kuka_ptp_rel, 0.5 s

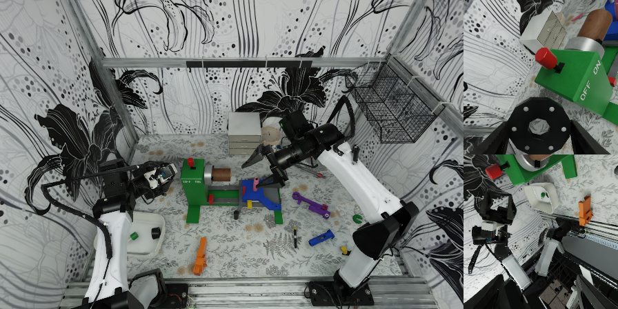R joints 29 100 111 -76 -55 62, 257 -8 333, -18 83 -53, -43 -55 -72, 78. L joints 16 61 53 -29 42 69, 320 282 261, 76 -46 -45, -64 -45 -62, 61. Camera -125 60 884, 64 -1 -77, -1 -100 0

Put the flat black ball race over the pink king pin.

R: PTP_REL {A1 -0.18, A2 -0.88, A3 -1.43, A4 1.39, A5 0.28, A6 0.59}
R: GRIP(78.0)
L: PTP_REL {A1 -18.32, A2 2.13, A3 -13.36, A4 42.09, A5 5.01, A6 11.54}
L: GRIP(47.5)
